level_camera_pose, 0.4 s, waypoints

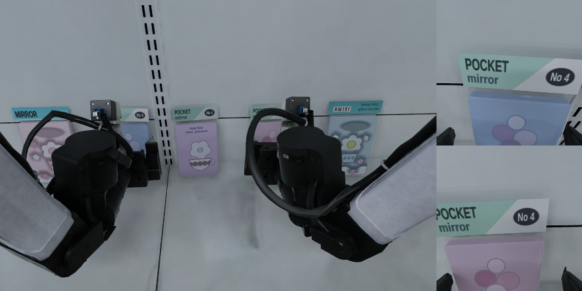R 111 386 431, -4 25 97, 100 3 4, 91. L -168 387 425, -3 24 97, 100 -2 4, 91. Camera 470, 0 67 74, 100 0 0
R528597358496525597600503504091 L458597356497524597600498504091

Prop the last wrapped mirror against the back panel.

R527600357495527596600501505092 L458600355497527596600500503092
